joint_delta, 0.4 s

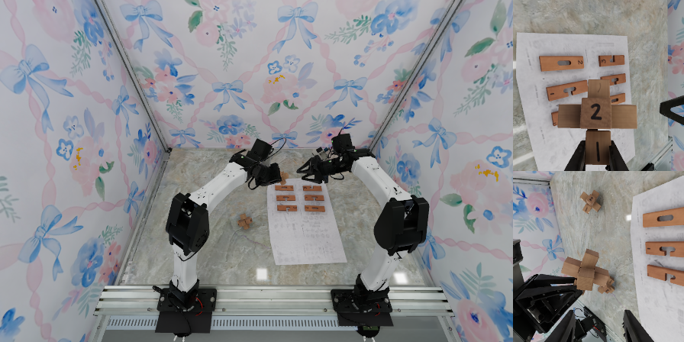R joints 9 106 95 -51 -47 34, 409 -117 208, 19 77 -60, -14 -59 -80, 41. L joints -33 112 101 -42 20 -39, 397 -21 185, 29 -59 -75, -11 -80 59, 18. Camera -123 67 879, 63 0 -78, 0 -100 1

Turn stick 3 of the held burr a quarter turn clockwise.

R500505501497502498499 L485537539481520537487
